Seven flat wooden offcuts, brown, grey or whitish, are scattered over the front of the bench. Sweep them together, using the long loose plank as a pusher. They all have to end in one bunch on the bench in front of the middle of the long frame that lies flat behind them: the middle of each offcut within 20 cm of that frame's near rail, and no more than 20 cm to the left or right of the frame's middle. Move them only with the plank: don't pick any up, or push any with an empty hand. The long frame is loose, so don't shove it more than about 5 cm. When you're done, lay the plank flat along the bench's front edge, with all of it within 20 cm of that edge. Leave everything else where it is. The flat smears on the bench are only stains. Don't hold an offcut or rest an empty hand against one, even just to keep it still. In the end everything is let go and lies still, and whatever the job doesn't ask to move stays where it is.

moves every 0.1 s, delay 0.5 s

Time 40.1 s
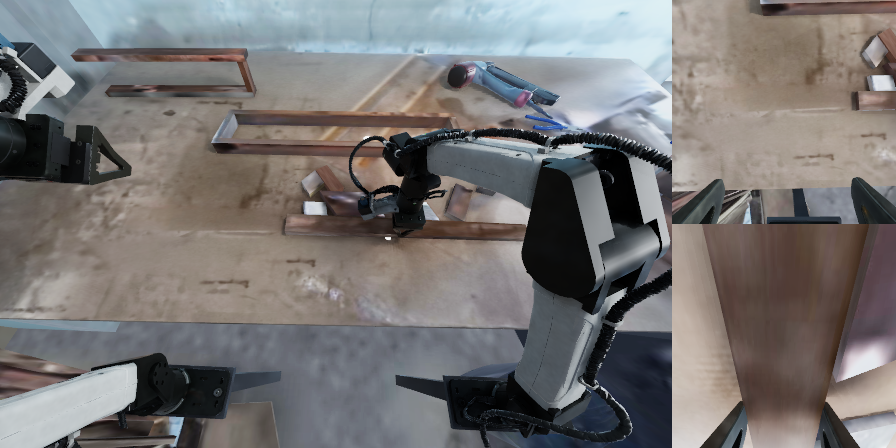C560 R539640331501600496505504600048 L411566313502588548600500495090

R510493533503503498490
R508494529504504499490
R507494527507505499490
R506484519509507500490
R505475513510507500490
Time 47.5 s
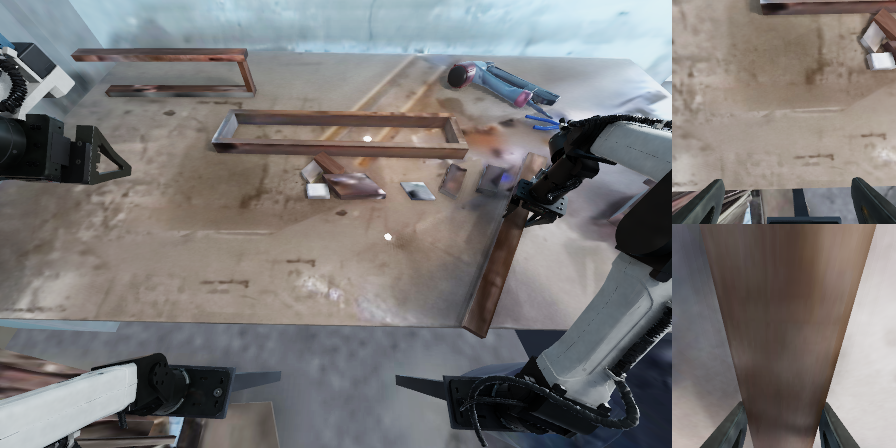C560 R611638333496600493582499443048 L411566313502588548600500495090

R454483494502501501490
R456483495502502501490
R453484495502501502490
R451484494502501502490
R455484494502501502490
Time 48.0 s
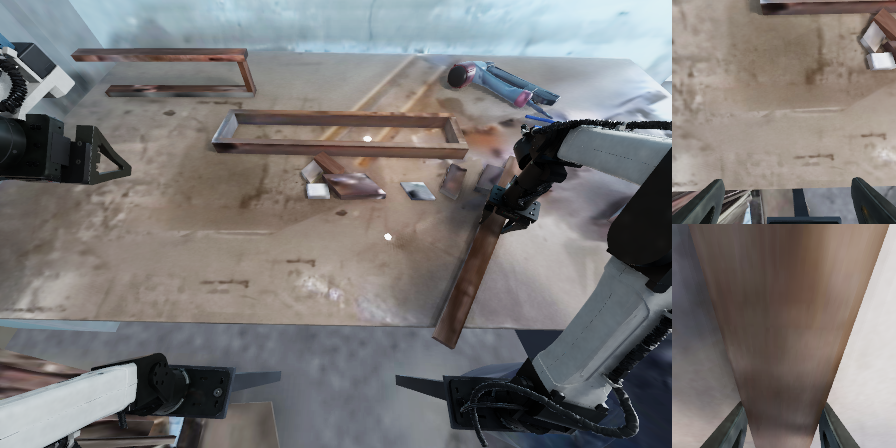C560 R595638329496599488583497444048 L411566313502588548600500495090

R453484493502501503490
R451484492502500503490
R455484491502500504490
R452484490502499504490
R450485490502498504490
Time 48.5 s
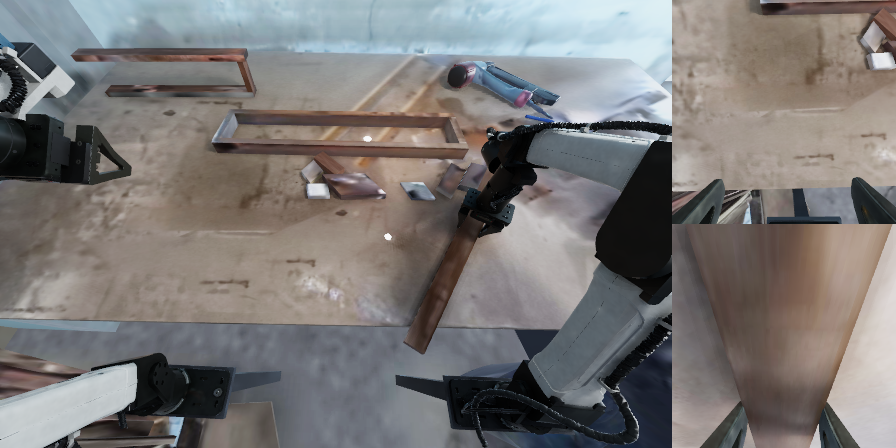C560 R580639326496599486583495444048 L411566313502588548600500495090

R455485490501498504490
R452485489501497505490
R451485487500497505490
R458485488500497505490
R454485488500497505490
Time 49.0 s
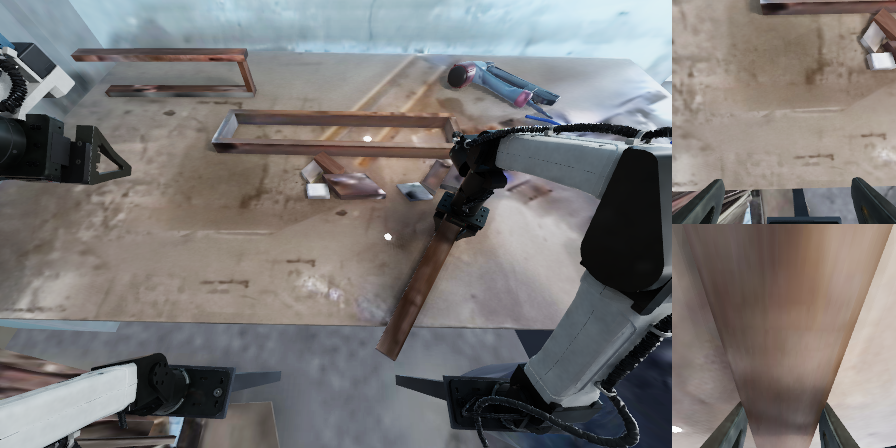C560 R565639324496599485583494444048 L411566313502588548600500495090

R452485488499497505490
R456485490499497505490
R452485492498497506490
R450486494498497505490
R454488494498497504490
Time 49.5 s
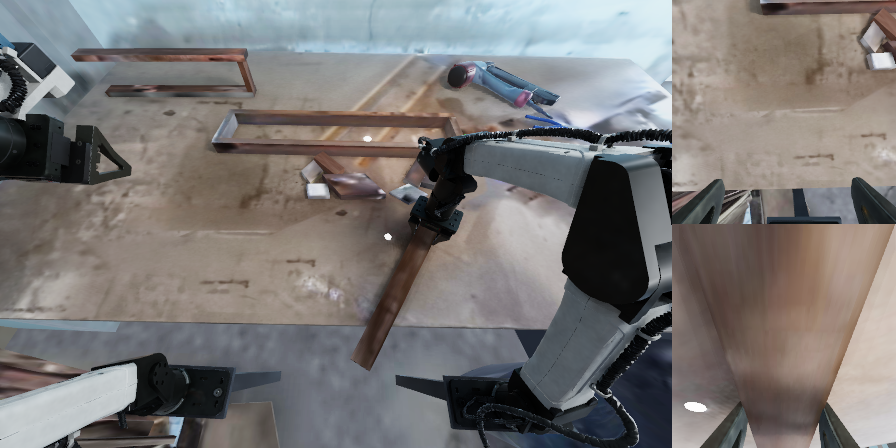C560 R550639321496599484585495447048 L411566313502588548600500495090

R450492493498496504490
R447492494498496504490
R451492495498496505490
R447493495498496505490
R445492495498495505490
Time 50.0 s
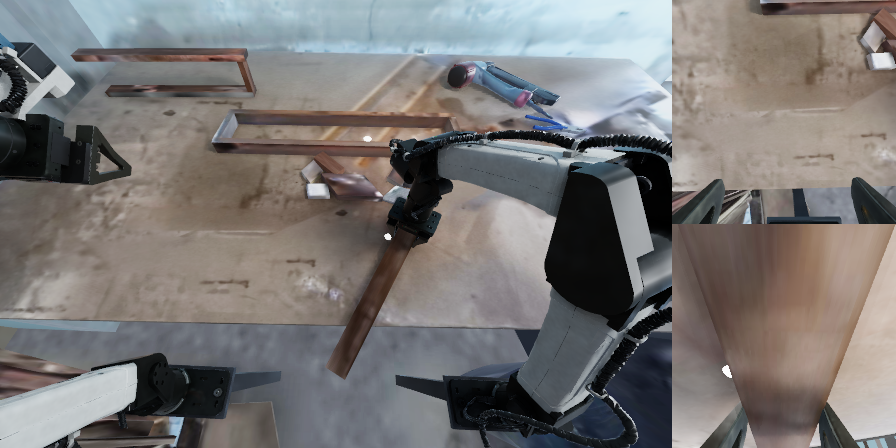C560 R536637319495598483586496449048 L411566313502588548600500495090

R446492496498495505490
R442493496499494506490
R440493496499494507490
R447492495499495507490
R451492495499495507490
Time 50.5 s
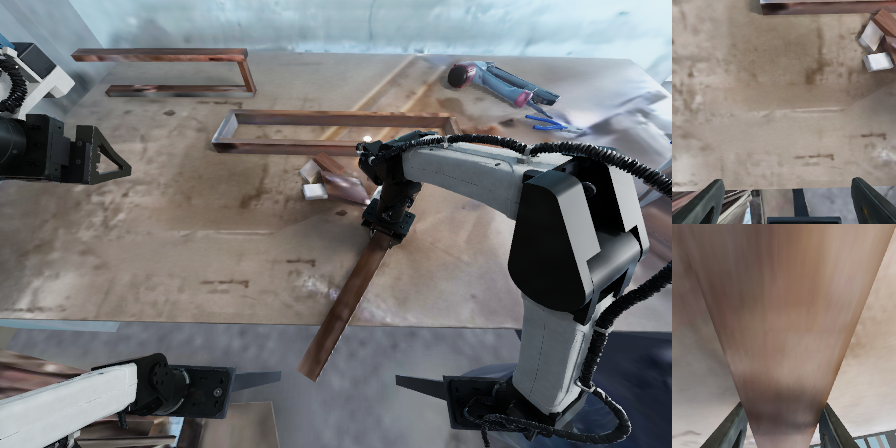C560 R523637318496598482586494449048 L411566313502588548600500495090

R455492494499495506490
R466492494499496505490
R475493493499495505490
R481493493499495505490
R482493494499495505490
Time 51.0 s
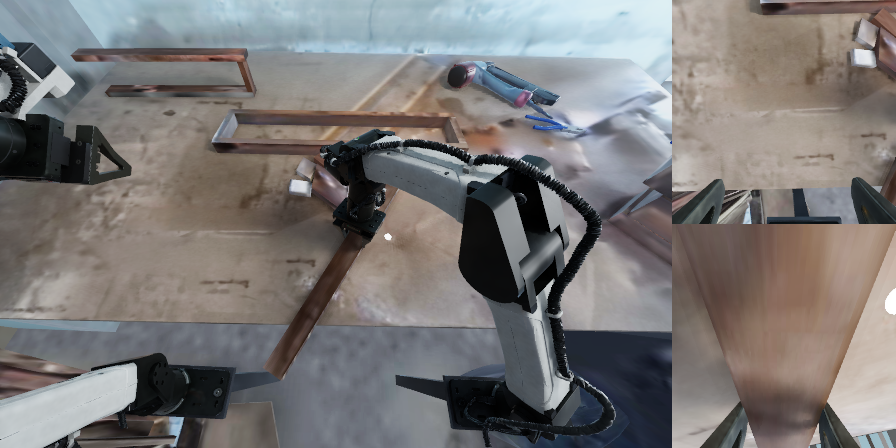C560 R507637319496598481586494450048 L411566313502588548600500495090

R491490489500495505490
R499487485501495504490
R512482479503496503490
R522471475505497503490
R521466478505499502490
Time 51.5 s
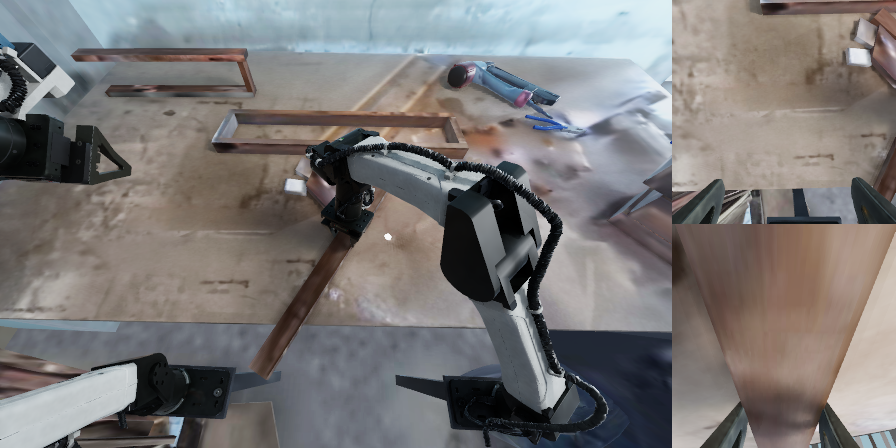C560 R502637319496598481586494449048 L411566313502588548600500495090

R521466487507506503490
R521470494508513503490
R526475494506520502490
R527477497505526501490
R524479499506528501490
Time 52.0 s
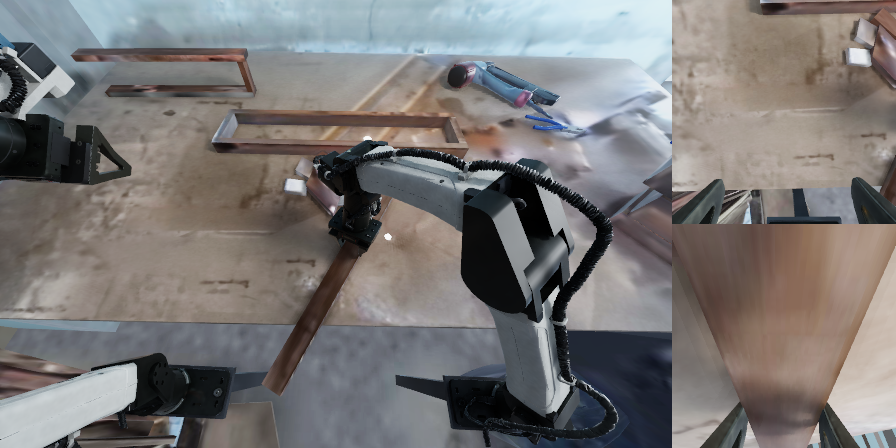C560 R507638312497598479587492452048 L411566313502588548600500495090

R522480499506528501490
R524481497505529501490
R526481496505529501490
R529483494505530501490
R531484493505529501490
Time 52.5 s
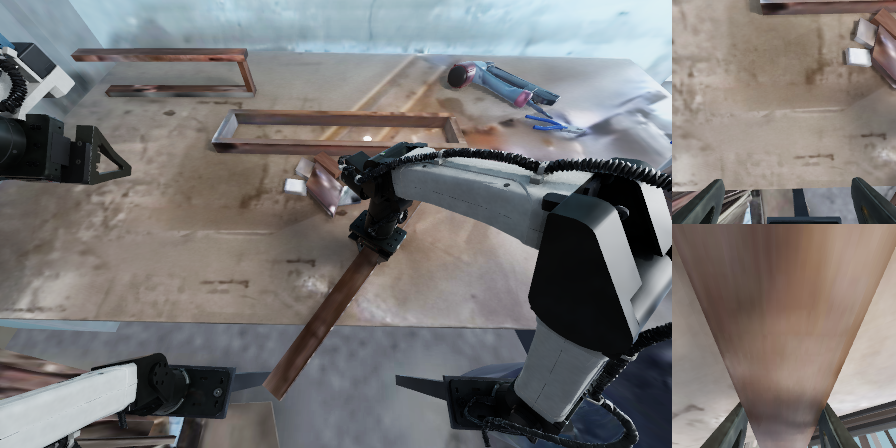C560 R517633307494598483578494438048 L411566313502588548600500495090

R533485492505529501490
R535487492505529501490
R538488491505529501490
R539490490504528501490
R526490494504520501490
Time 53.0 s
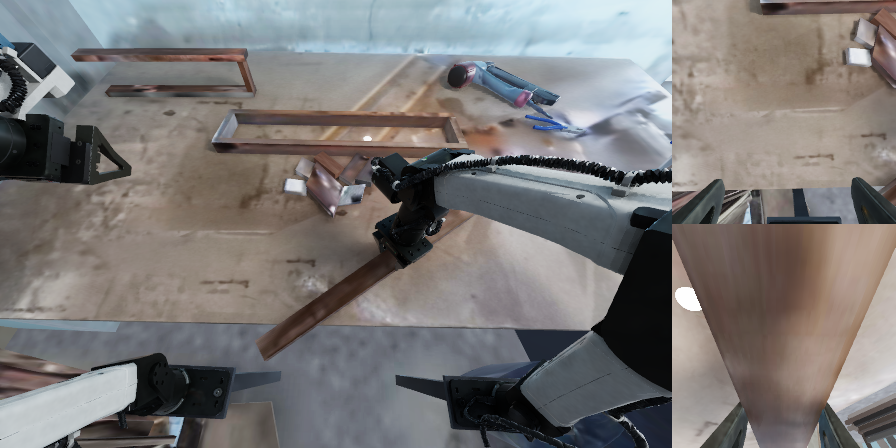C560 R529631303490599487553494415048 L411566313502588548600500495090

R525494494504519500490
R527498493504520499490
R529506491504520497490
R527512493504518495490
R515513500505511495490
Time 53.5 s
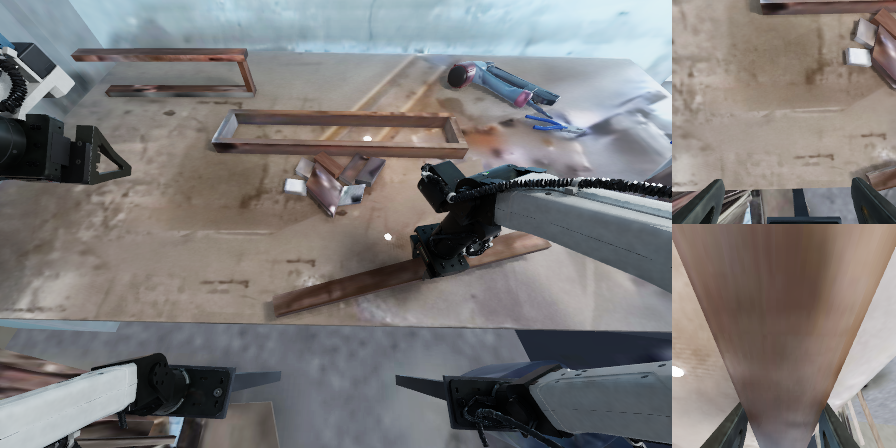C560 R544630298487599492521494402048 L411566313502588548600500495090

R507511505505507495490
R505508509506505496490
R505508509505505496490
R505506506504504496540
R505503505503504495540
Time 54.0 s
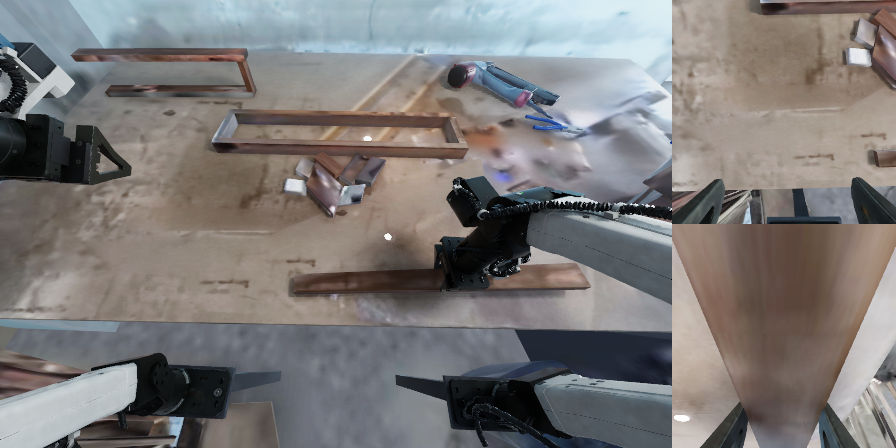C560 R554634293487599493500493400048 L411566313502588548600500495090

R505502504502503495539
R505502501501503496508
R505502500500502496500
R505502499500502496500
R504502499500502496500
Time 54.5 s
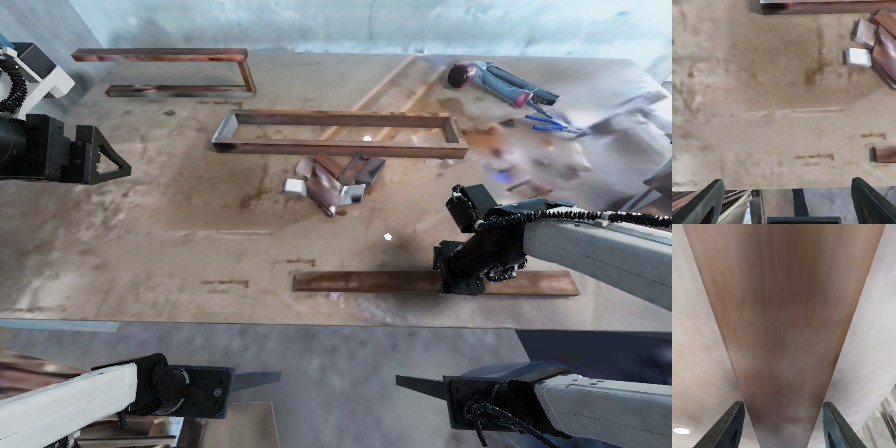C560 R554637294487599497498497400070 L411566313502588548600500495090

R504502499500502496500
R505491499500502496500
R505481499499502495500
R505463499499501493500
R505446500500501492500
R505436497500501491500
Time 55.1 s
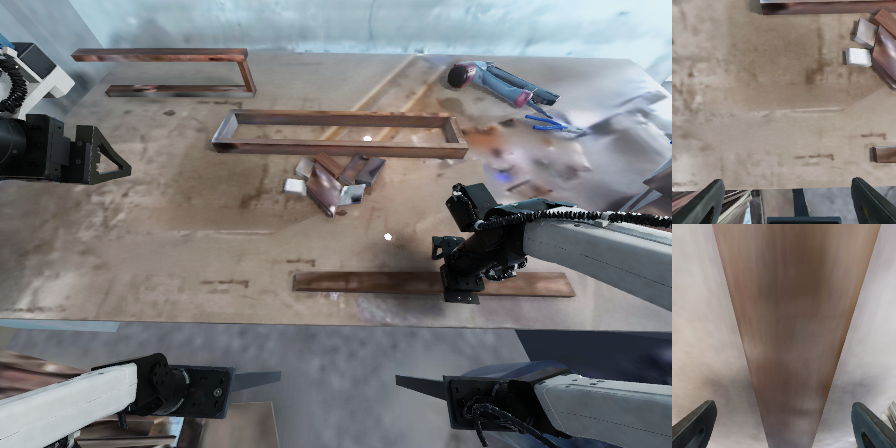C560 R555638295488599499496498400093 L411566313502588548600500495090

R506435490499501491500
R508445485496502491500
R509454483495502491500
R509471483495502492500
R508482485496501493500
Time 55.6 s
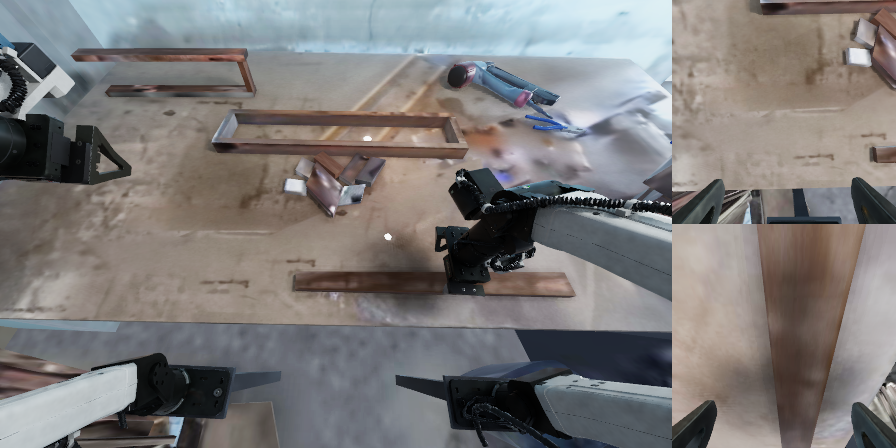C560 R555628298490600500496500400093 L411566313502588548600500495090

R507491487497501494500
R506491491499501495500
R505491494500501495500
R504491495500501496500
R504491495501501496500
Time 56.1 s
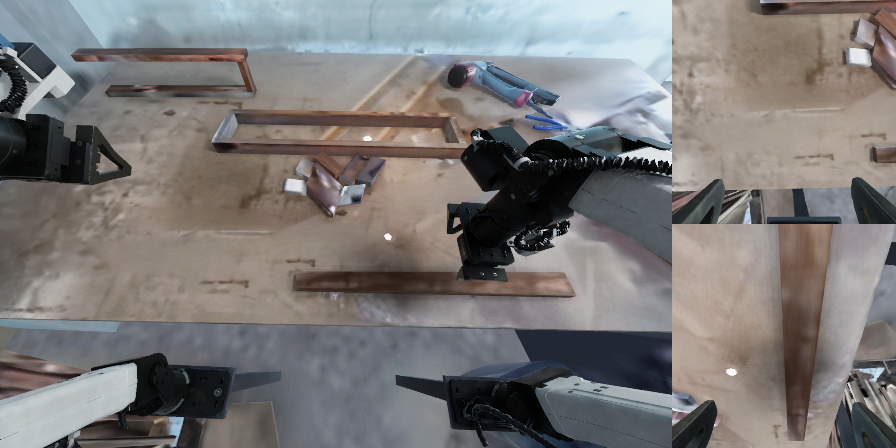C560 R555611298495600500495500400093 L411566313502588548600500495090

R504491496501500496500
R504491496501500496500
R503491496501500496500
R503491496501500496500
R504491496501500496500
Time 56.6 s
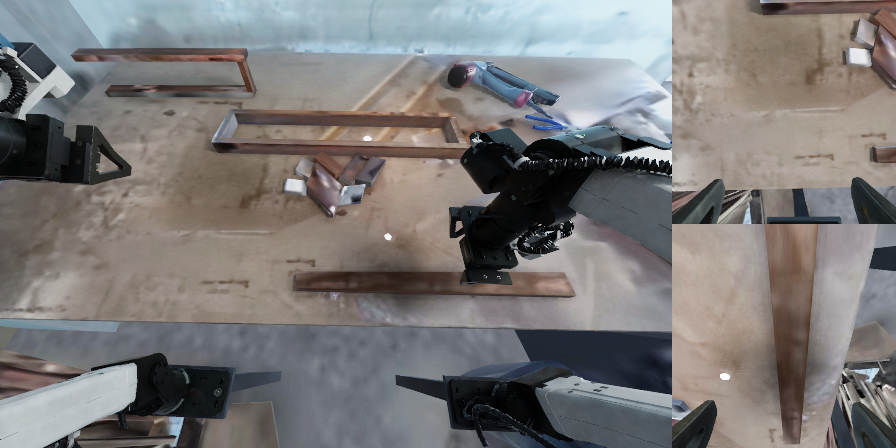C560 R555611296496600497495497400093 L411566313502588548600500495090

R504491496501501496500
R504491496501501496500
R504491496501501496500
R504491496501501496500
R504491496501501496500
R503492497
R503494498
R502496498
R501498499
R501498500
hold
R500498500
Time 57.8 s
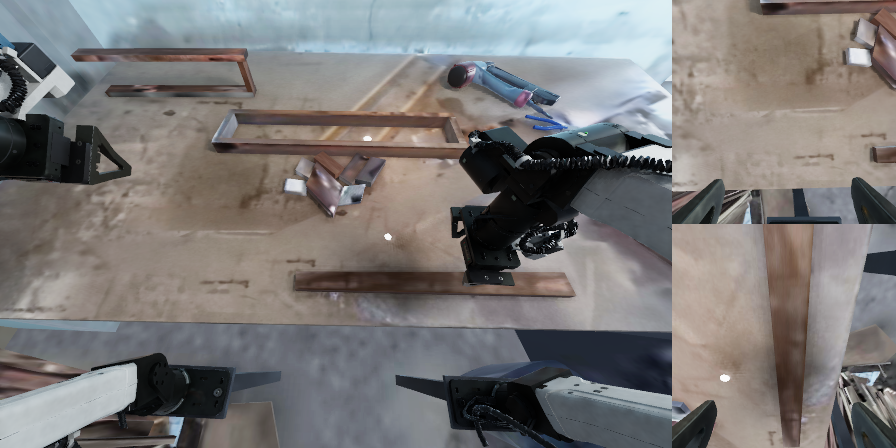C560 R556610296499600498494498400093 L411566313502588548600500495090

R500498500
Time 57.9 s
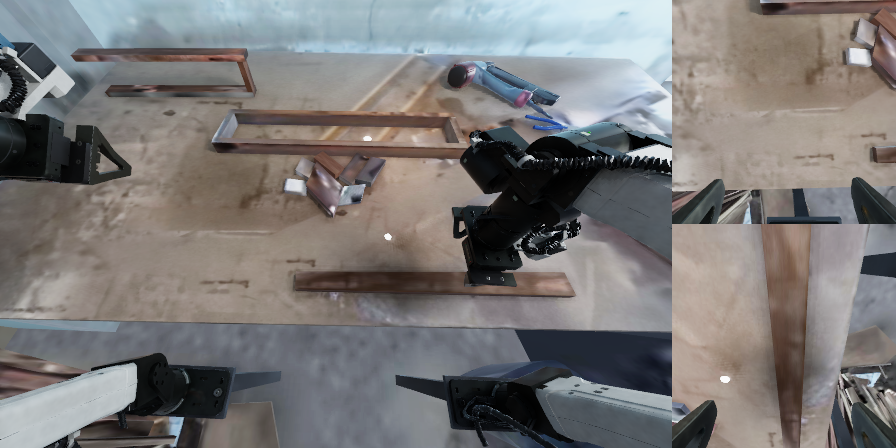C560 R556610295500600498494498400093 L411566313502588548600500495090

done
